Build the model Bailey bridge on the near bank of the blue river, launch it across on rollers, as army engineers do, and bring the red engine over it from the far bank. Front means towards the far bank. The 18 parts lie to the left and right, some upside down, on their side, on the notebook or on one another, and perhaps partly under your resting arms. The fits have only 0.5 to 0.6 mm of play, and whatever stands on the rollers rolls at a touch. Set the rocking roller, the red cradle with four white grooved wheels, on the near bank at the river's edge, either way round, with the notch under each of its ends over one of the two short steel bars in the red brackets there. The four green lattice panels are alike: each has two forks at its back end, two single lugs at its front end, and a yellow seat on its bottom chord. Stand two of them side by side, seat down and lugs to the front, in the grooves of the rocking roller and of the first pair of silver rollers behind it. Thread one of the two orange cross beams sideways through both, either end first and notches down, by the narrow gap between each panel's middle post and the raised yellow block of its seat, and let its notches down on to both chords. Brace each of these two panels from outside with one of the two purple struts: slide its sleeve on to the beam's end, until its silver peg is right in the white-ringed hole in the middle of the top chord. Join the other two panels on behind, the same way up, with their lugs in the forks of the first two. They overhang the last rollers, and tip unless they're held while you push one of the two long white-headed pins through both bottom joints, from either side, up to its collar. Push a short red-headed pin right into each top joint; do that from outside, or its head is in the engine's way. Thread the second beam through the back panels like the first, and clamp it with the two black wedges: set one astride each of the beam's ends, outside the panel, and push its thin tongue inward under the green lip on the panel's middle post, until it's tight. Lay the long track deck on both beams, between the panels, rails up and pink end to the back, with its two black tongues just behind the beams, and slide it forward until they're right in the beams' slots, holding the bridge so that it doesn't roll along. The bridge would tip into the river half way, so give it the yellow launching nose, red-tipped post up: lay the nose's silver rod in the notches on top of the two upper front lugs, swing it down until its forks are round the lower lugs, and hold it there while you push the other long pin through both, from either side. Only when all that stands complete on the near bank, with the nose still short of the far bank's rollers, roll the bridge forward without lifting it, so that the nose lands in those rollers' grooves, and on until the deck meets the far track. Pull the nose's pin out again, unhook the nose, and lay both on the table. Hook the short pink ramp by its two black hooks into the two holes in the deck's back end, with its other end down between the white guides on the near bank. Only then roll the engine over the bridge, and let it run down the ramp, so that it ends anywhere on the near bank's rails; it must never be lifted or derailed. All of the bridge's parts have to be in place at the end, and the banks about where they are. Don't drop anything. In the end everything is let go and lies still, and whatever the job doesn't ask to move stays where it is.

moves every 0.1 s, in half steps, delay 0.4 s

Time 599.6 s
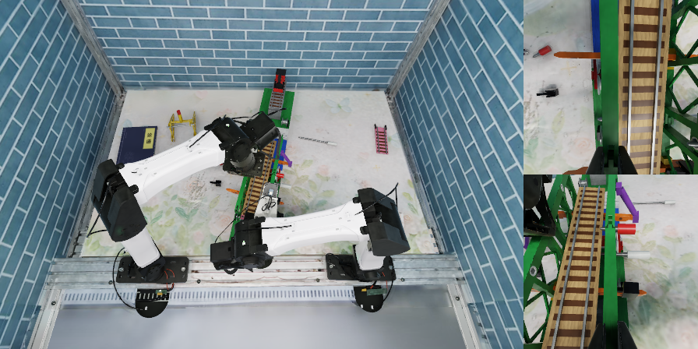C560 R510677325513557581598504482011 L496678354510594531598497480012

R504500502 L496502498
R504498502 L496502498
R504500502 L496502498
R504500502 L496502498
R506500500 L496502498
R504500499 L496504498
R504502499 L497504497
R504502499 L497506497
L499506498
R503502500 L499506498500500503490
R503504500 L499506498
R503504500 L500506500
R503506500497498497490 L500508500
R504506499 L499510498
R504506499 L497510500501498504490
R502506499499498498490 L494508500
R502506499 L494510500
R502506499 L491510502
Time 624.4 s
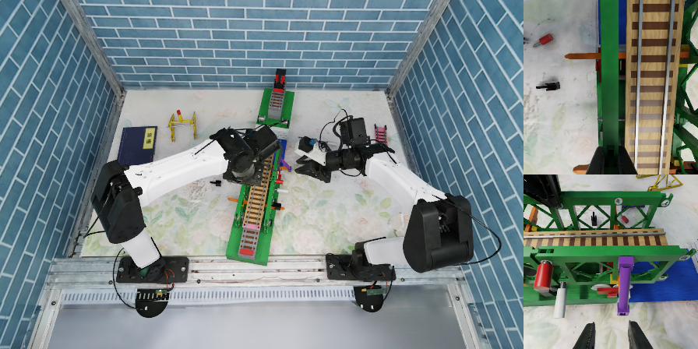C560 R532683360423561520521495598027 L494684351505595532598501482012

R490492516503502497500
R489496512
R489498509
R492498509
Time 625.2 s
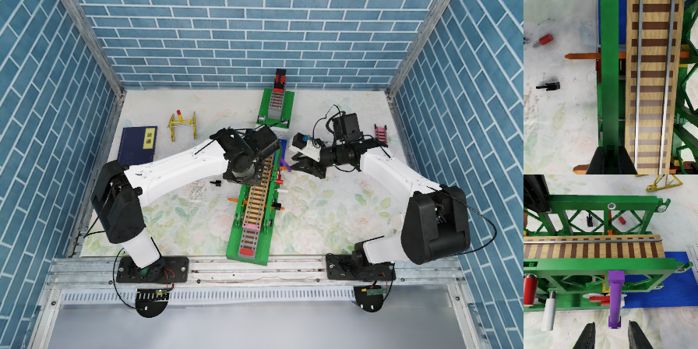C560 R528683363425563520520494598027 L494684351505595532598501482012

R500496503
R498496501
R498496501
R498496501
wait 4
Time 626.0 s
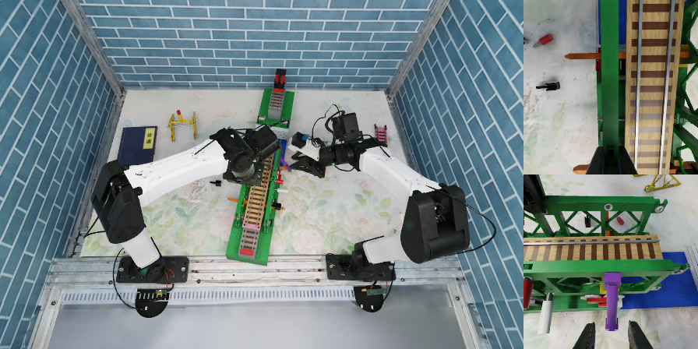C560 R528683364425563520521494598027 L494684351505595532598501482012

R491506505
R484510509499502498500
R481512514500504500500
R482512513
R486510512500504500500
R487514506
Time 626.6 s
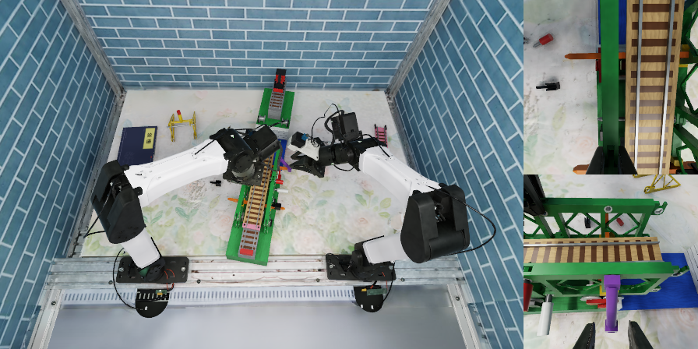C560 R527683364425563520521494598027 L494684351505595532598501482012

R491516502
R493516501
R493518498497502500500
R495518497
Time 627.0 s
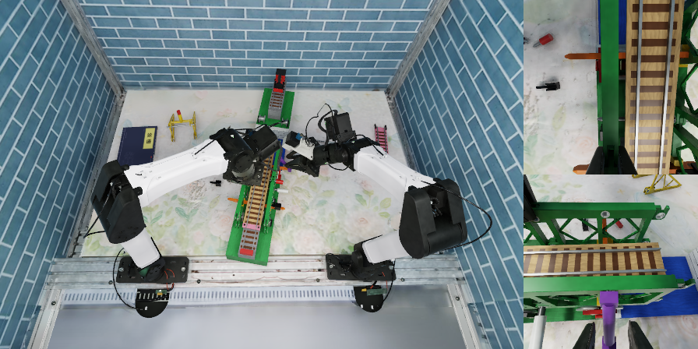C560 R524685365425563520522494597027 L494684351505595532598501482012

R499518496
R503518495
R505516493
R505516493
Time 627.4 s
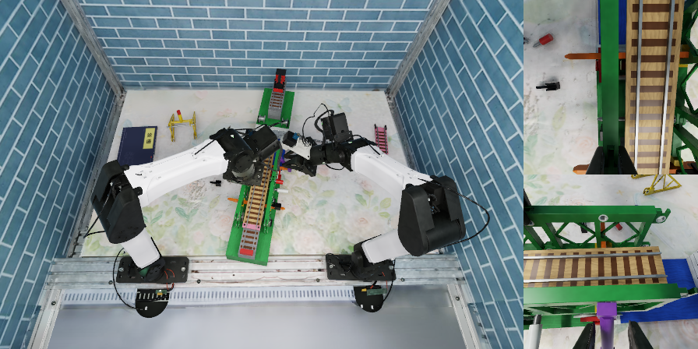C560 R522685366425563521522494597027 L494684351505595532598501482012

R505516493
R505514493
R503510495497500497472
R503506497499500498472
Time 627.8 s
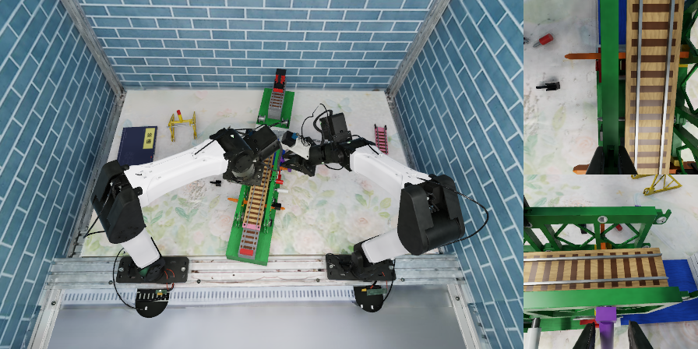C560 R522686366425563521522494597027 L494684351505595532598501482012

R502504499499500498490
R502504499499500498492
R502504499499500498492
R502504499500500500492
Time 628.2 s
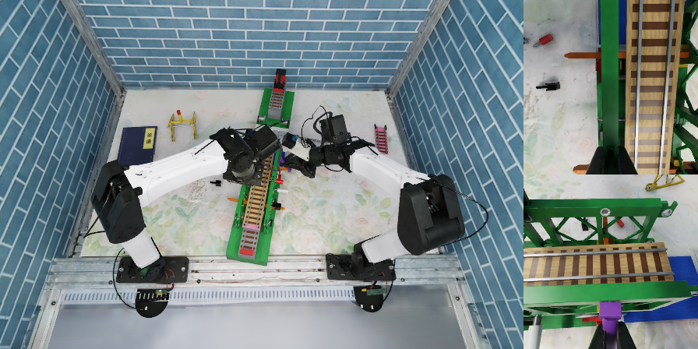C560 R522687366425563520522495597010 L494684351505595532598501482012

hold
hold
hold
hold
hold
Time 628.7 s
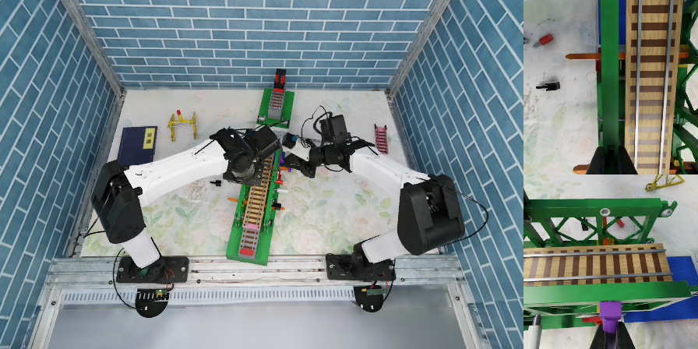C560 R522687366425563520522495597009 L494684351505595532598501482012

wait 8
R502502496496500498492
R503504495
R505502496493500498492
R503502497493498501492
R500502497492498499492
R500500497492498499492
R499500498492498499492
R499500498492498499492
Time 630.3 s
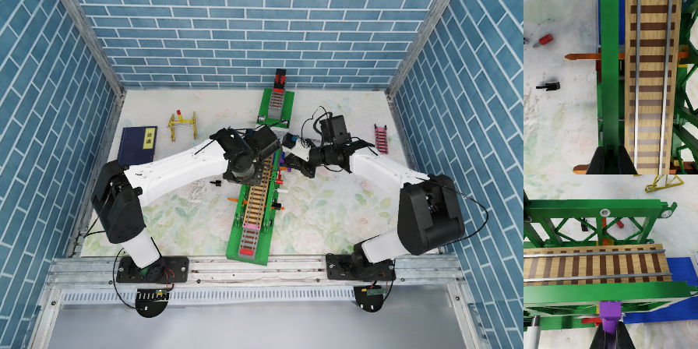C560 R522687366425563520522495597009 L494684351505595532598501482012

R499500498490496501492
R500500500492496499492
R502500499493498501492
R502500499493498501492
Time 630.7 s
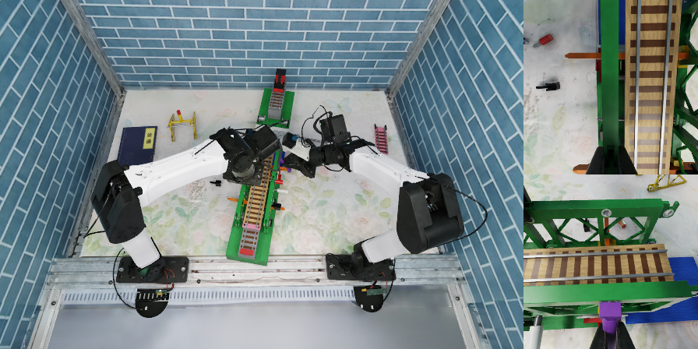C560 R522687365424563519522497598009 L494684351505595532598501482012

R502500499493500501492
R500500500493500501492
R501498502
hold
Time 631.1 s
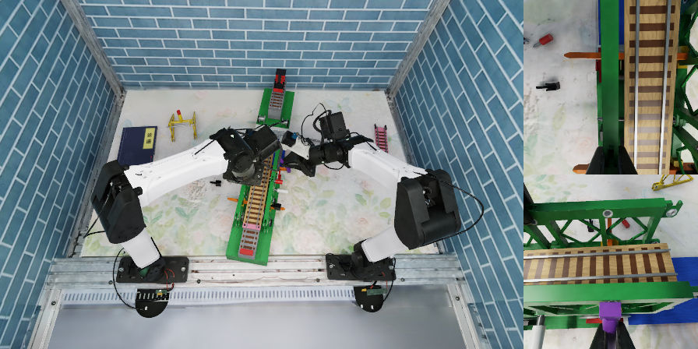C560 R522687365424563515520501598009 L494684351505595532598501482012

hold
hold
R501498504
R501498504
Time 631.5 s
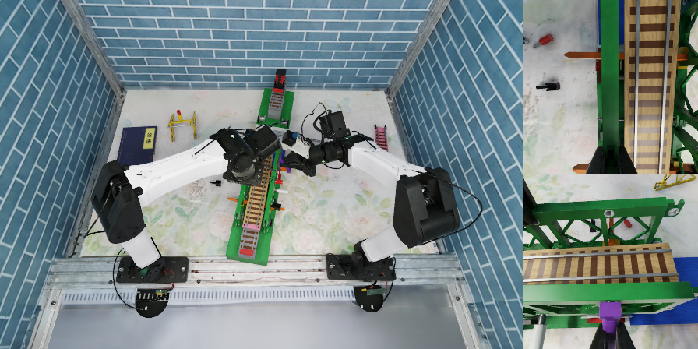C560 R522687365423563513519503598009 L494684351505595532598501482012

R501498504
R501500504
R501498504
R501498504
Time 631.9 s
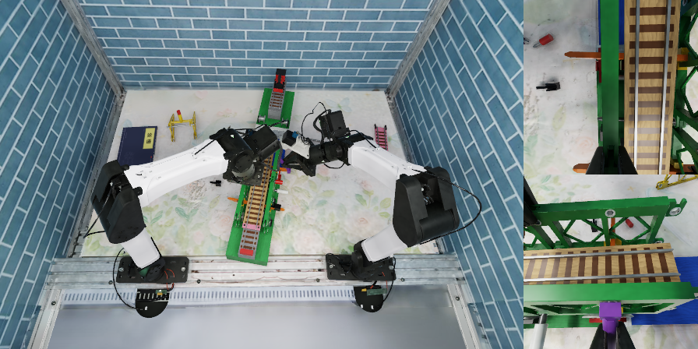C560 R522687365423563512519504598009 L494684351505595532598501482012

R501498504
R501498504
R501498504
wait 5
R498498504504500502492
R497496505
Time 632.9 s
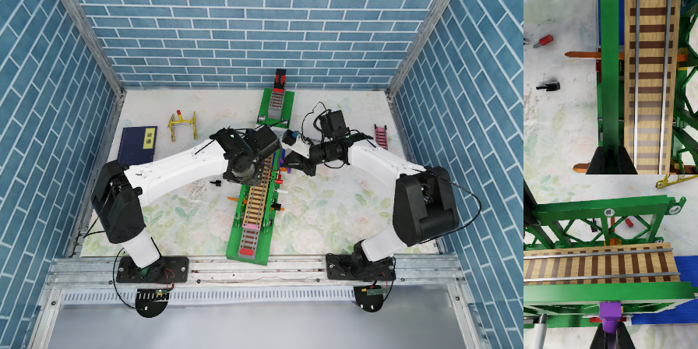C560 R522687365423563512519505598009 L495684351505595532598501482012

R498498504504498505492
R500498503505498506492
R501500502507498508492
R500500500508498509492
R500500500508496512492
R499500498509496511492
R497500497509496511492
R499500496509496511492
R499500496509496511492
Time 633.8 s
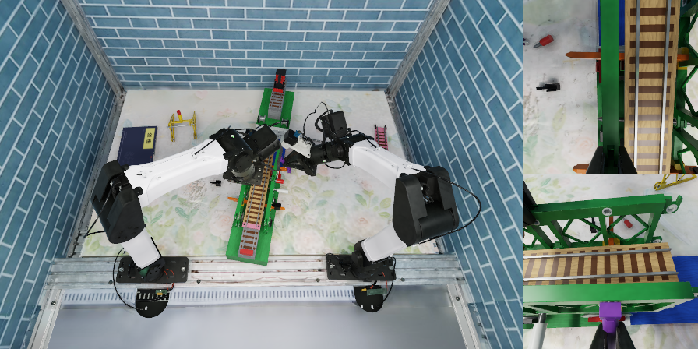C560 R522687366422561512520505598009 L495684351505595532598501482012

R499500496509496511492
R499500493508496509492
R499500493509496508492
R501502492508496506492
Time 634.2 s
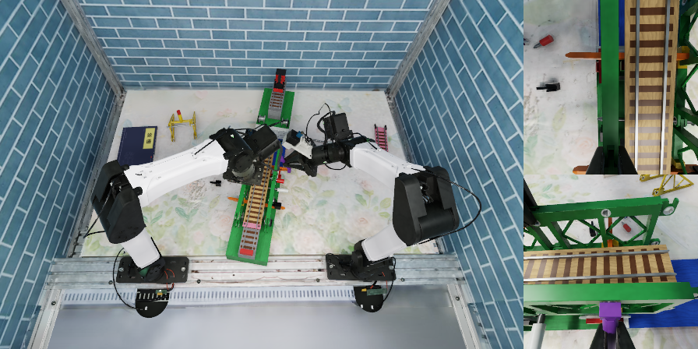C560 R523688366419558513519504598009 L495684351505595532598501482012

R502502490507498505492
R502502490505498503492
R501502492507498502492
R501502492506498500492
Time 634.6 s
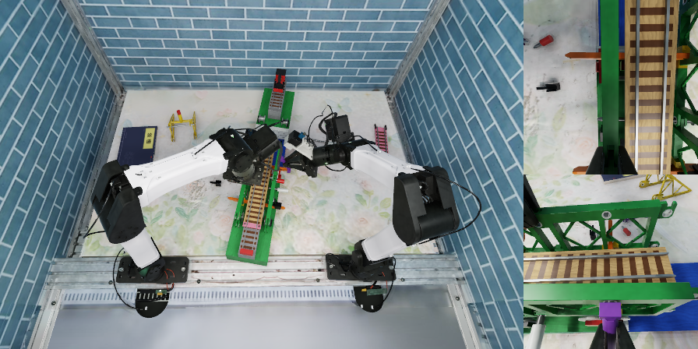C560 R523688366417555513519504598009 L495684351505595532598501482012

R501502492506498500492
R501502492
R501502492
R500502494
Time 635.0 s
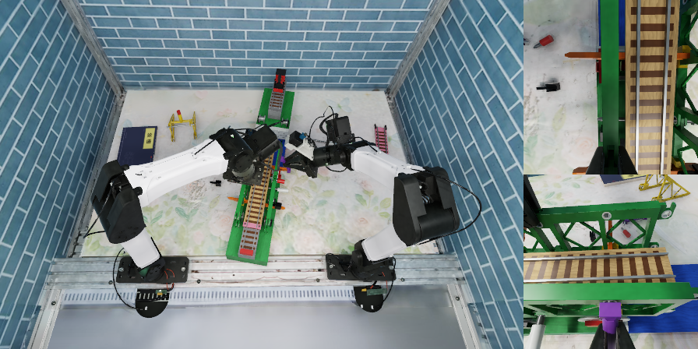C560 R523688366417553514519504598009 L495684351505595532598501482012

R500502494
R499502496
R500502497
hold
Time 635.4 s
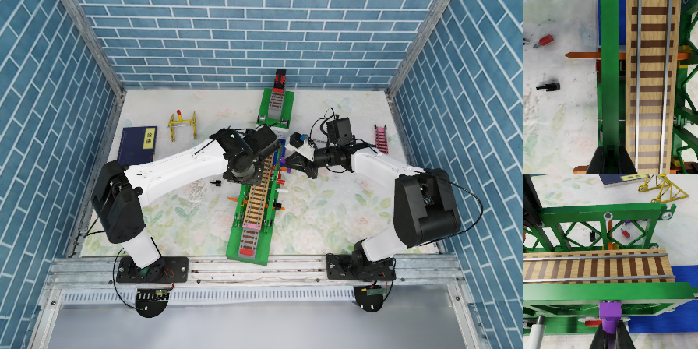C560 R523688366416553515519502598009 L494684351505595532598501482012

hold
R496502498
R494500500
R493500501
R491500502
R493500504500498500492
R491500505
R488500505
R486500505
R488500505
R488500505
R491500505
R491500505
